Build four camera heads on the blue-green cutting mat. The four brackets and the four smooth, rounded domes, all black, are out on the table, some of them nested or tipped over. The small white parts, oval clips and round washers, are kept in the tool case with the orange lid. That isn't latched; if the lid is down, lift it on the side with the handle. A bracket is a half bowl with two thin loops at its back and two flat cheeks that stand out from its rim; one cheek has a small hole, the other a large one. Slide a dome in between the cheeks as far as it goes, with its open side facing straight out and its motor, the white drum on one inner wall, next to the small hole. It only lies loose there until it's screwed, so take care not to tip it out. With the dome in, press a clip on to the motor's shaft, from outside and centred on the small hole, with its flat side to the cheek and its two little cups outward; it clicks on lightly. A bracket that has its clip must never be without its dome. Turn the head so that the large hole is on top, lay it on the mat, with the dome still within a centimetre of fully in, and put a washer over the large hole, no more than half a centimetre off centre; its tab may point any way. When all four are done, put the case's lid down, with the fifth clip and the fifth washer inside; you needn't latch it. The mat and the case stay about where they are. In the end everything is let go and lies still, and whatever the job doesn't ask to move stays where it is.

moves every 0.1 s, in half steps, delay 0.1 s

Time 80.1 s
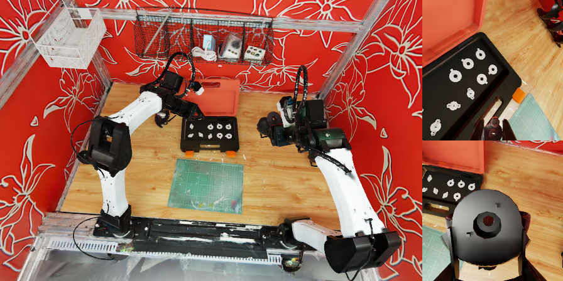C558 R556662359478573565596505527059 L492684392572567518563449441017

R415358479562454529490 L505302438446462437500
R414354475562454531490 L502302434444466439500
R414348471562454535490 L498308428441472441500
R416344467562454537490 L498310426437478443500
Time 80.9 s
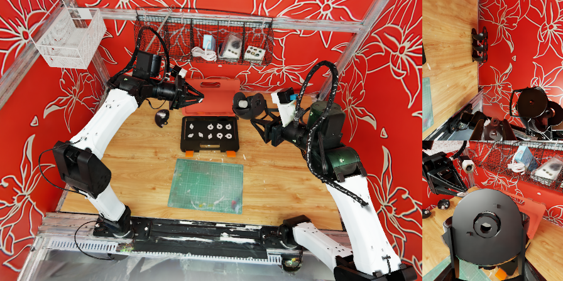C558 R533630351435528571575508566059 L493638375593536512535407505017

R437352455547462545490 L487302413440500461500
R443360453543464544490 L485310415444502465500
R451374457538470538490 L490326424458502470500
R460390460532474534490 L492350434469502476500
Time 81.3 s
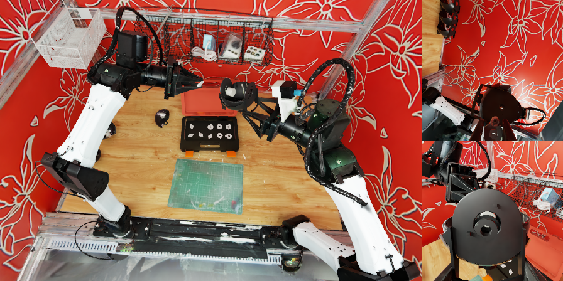C558 R524617348422507562562508578059 L492616367597523506520407530017

R470412470526480529490 L507396446479504483500
R478426473521484525490 L517428453485504489500
R489438477519490519490 L524458461492504492500
R493446478517492515490 L520466469498504494500
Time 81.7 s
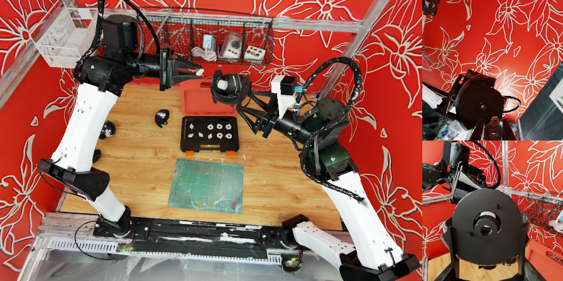C558 R518608345415493552552508585059 L493600359599515502512411543017

R499452478515496513490 L511464477506500494500
R499456480513496511490 L503464486510498493500
R501460482511498511490 L499464488512496493500
R501460482511498509490 L497464490512496493500
